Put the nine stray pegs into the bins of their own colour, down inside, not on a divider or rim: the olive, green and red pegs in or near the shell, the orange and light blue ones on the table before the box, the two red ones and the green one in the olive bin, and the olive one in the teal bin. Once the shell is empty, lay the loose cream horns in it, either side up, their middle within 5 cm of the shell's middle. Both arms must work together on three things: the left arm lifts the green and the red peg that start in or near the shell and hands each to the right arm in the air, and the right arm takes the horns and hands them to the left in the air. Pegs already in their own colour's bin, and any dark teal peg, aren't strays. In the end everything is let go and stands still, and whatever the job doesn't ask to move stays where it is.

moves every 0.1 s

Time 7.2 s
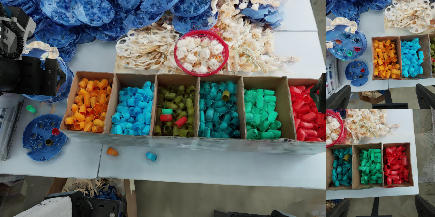C568 R580607298502590544600501492094 L429605310506588547599500489094

R494502501500503500495 L497503499499501501495
R488504502499506501495 L494507497498503502495
R479508504498509502494 L490515496496504504494
R474510505497511502494 L485520494494505505494
R472512505496514503494 L480525493493506507494
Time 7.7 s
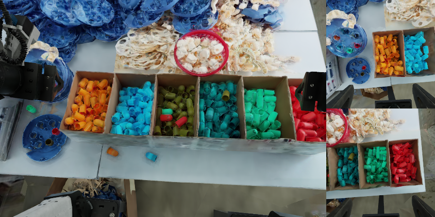C568 R573610299502591541599503490086 L427609309505591542599501486085

R472513506496516503494 L477527493493507508494
R473515506495517504494 L476530493493508508494
R473516506494518504494 L475529493493509508494
R473516505494519505494 L476528493494509508494
R473516504494520504494 L476528493494510508494
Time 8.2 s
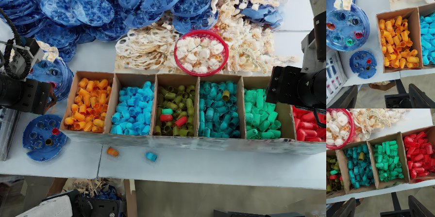C568 R557615302502594534596508475075 L418623305502595530597505477073

R473515503494521504494 L477528493495510507494
R473515503494521504494 L478527493496510507494
R473514502494522504494 L479528496497511506494
R473511502495522503494 L481529497497512505494
R473509502496523503494 L481529499498512504494
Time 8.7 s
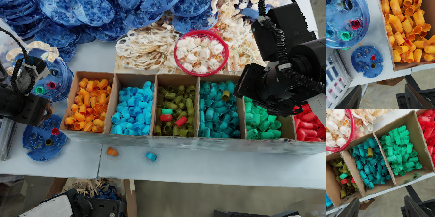C568 R544623305502597526589510455064 L411636302500597523594508466062

R473508502496523503494 L482530500499512503494
R473508501495524502494 L483530501499512502494
R473509501495524501494 L484530502500512500494
R473510499494524501494 L486528503501512499494
R474511498494525500494 L488528503502512497494
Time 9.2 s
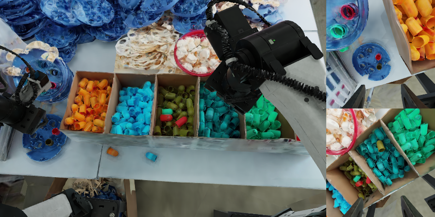C568 R531628307502598521576512436054 L405647301500598520589509456051

R473512497494525500494 L490528504503512496500
R472513496494525499494 L491528504504512495500
R474518492493525499494 L492528504504512494500
R475521490492526498494 L493528504505513493500
R475524489491527497494 L494529505505512493500
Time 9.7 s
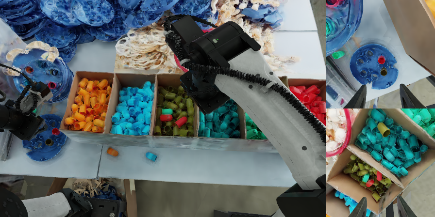C568 R517637309505599514554509416043 L399660301507598521583506445048

R473524490491527497494 L495529504505512492500
R482517489492520498495 L499520504505509494500
R486515488492518498500 L500516503505507494500
R487512488492516498500 L502513503504506494500
R485513489492514498500 L503514501503505493500
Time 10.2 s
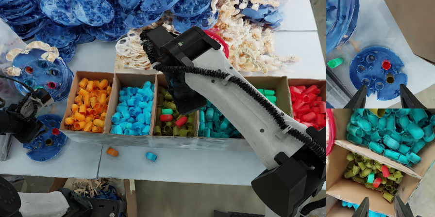C568 R508644309507599509533506406037 L396668302512596524579506438048

R486515487491512497500 L504514500502504493500
R491513486491510497500 L506511498501503493500
R495510486492507497500 L506509498501502494500
R498508486493505496500 L507508497500501494500
R498507487493504496500 L508508496500501494500
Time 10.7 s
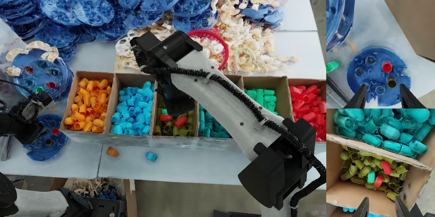C568 R503649309508600505524503403037 L396671302514596524577505436048

R498509487493503496500 L508508496500501493500
R498509488493503496500 L508508496499501493500
R498508488493503497500 L508508496499500493500
R499506488493502497500 L508506496499500494500
R500503489494501497500 L508504496500500494500
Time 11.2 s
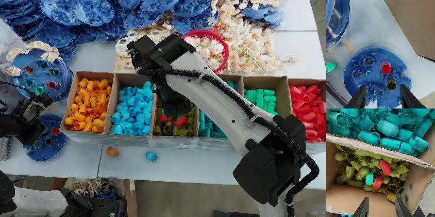C568 R502652309509600503521501402037 L396673302516596524577503436048

R500501489495501498500 L508503496500500494500
R501500489495501498500 L508503496500500494500
R501500489495500498500 L508503497500500494500
R501500489495500498500 L508502497500500494500
R501500490495500497500 L507502497500500495500
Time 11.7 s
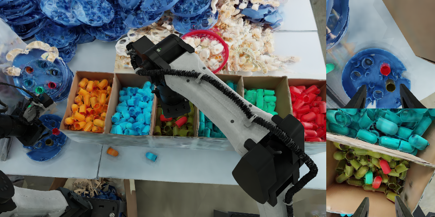C568 R502652308509600502521500402037 L396674302518595525577502436048

R503500491495500497500 L506501497499500496500
R504501493496500497500 L505501497
R504501495497500498500 L503500497
R503500498 L502500497
L501500497
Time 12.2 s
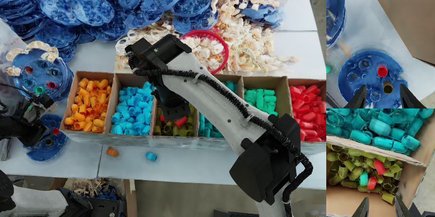C568 R502652306511599497521495402037 L397674302521595524577499436048

hold
hold
hold
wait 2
R498505504502500501500
R497511507503500502500
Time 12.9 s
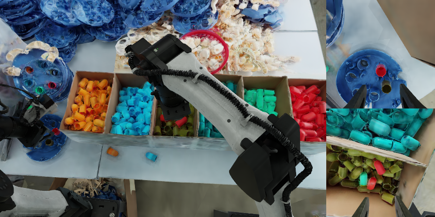C568 R502653306511599497521495402037 L398674301521595524577499436048

R497518509503500502500
R497524511504500502500
R497529510504500502500 L498503503501500501500
R497532509504500502500 L497506505502500502500
R498532508504500502500 L497513507502500502500
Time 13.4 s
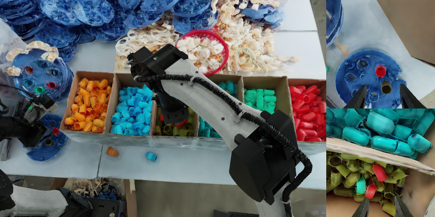C568 R502660306512599497521494402037 L398675301522595523577498436048

R499530508505500502500 L497518508503500503500
R500527508504500502500 L498519508502500503500
R500523508504500502500 L499516508502500503500
R500517508505500502500 L497511508503500503500
R501517507504500502500 L498511507502500503500
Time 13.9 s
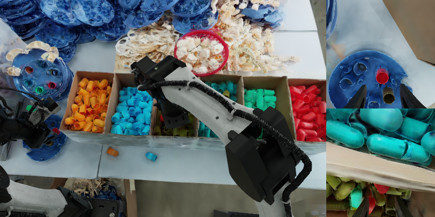C568 R503669305512599497521494402037 L397681301521595523577498436048

R502515506503500501500 L500511506
R501511506503500501500 L500509506
R502511506503500501500 L501509506
R503514504 L501509506
R504514504 L502509505
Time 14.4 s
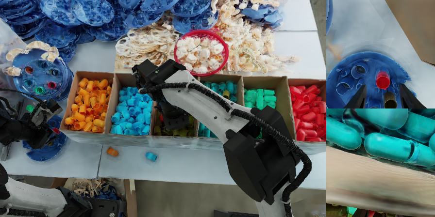C568 R503672305512599497521495402037 L397683302521595524577499436048

R504513504 L502509505501500501500
R503510505 L502507505
R503509505 L502506505
R503507505502500500493 L502504505501500501493
R503507504502500500493 L502503505501500501493
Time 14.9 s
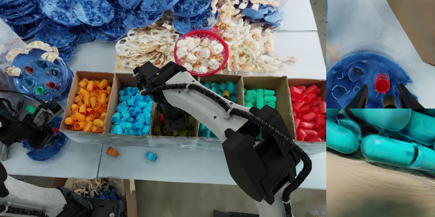C568 R503674305512599497521495402033 L398685302522595523577498436043

R502506504502500500486 L502502505501499501486
R502506504502500500486 L502502505501500501486
R502506504502499500486 L501502505501500501486
R502506504502499500488 L501502504501500501486
R504506502501500500490 L501501502500499501486
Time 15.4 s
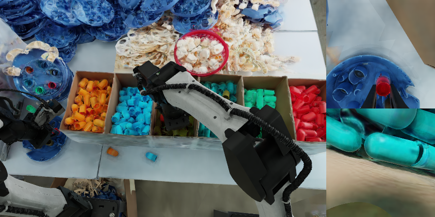C568 R503674305510599498521496402010 L398686303521595524577499436019

R504506501501500500492 L500501501500499501488
R505508502501500499494 L500501501500500501489
R506509502 L500501501500500501493
R506508502 L500501500500501501493
R506508502 L501501500500501501493
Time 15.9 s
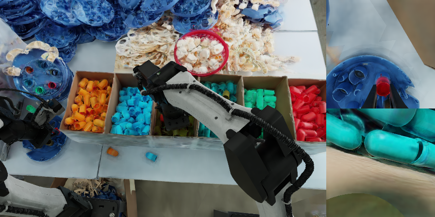C568 R502673305509600498521496402000 L398686303521595524577499437018

R506508502
R506508502
R506508502
R506508502
R506508502
R506508502
R506508502
R506508501
R506508501
R506508502
R506508502
R506508502
R506508502
R508499499499500497536 L501499498499500500507
R509491496498500496536 L502497497
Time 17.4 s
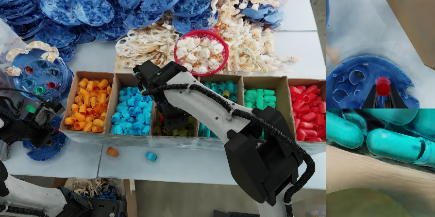C568 R502673306509600499521497402025 L398686303521595524577499436018

R510478495497500495522 L502493496498500500500
R508465494496500496500 L502489496
R505466497498500497500 L502489496
R505465497498500497500 L502485495
R507468495497500497500 L500481495
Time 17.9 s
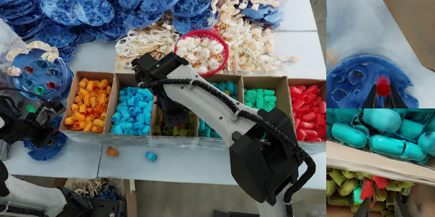C568 R503665306510599497520495402036 L399685303522595523577498436018

R505466496498500497500 L499479496
R505470496 L498478497
R506479495498500497500 L497481499
R503478498499500499500 L494477502
R499474503501500500500 L492473505502500503500
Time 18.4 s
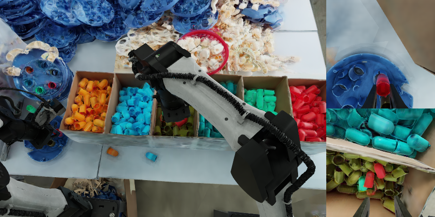C568 R502657306510599498520496402036 L400683301523595522577496436018

R498476504 L491474506503500503500
R501482501 L493478504503500503500
R505491496 L494482503
R505493496 L494484502
R504492497 L494484503
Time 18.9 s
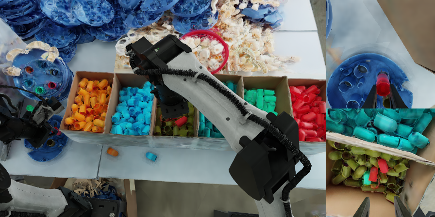C568 R501654308509600499520497402036 L400681302522595523577497436018

R503492498 L494484503
R503493498 L494485503
R502496499 L496491501
R502498499 L498497499
R501498500
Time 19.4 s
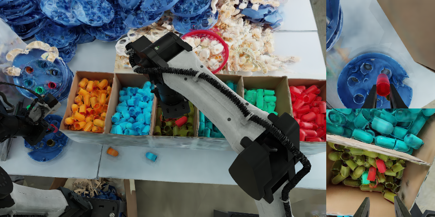C568 R502652307510600498520496402036 L399677303521595524577500436018

hold
hold
L498500500
L498500500
L498500500
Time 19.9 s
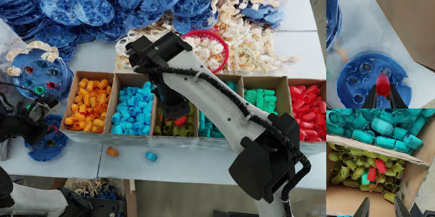C568 R502652307510599498520496402036 L399677303521595524577499436018

L498501500
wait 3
R500498502501494500500
R500497502501488499500
R500495503502481498500
R499494503503476498500
R498494504504473497500
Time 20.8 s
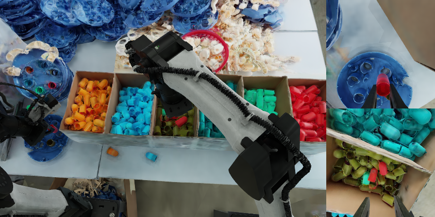C568 R503652308512599501535496406036 L399677303521595524577500436018

R496493504504471498500
R493494505506470499500
R490494506507469500500
R489496507508469501500
R489494507509469502500
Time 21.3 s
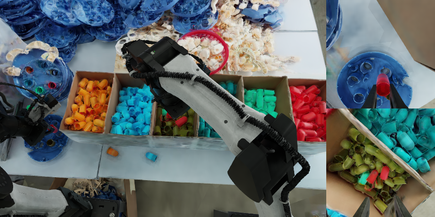C568 R503654309516599505564494423036 L399677303521595524577500436018

R490491507510469503500
R489490508511469503500
R489490508511469503500
R488492508511469504500
R488493507511469504500
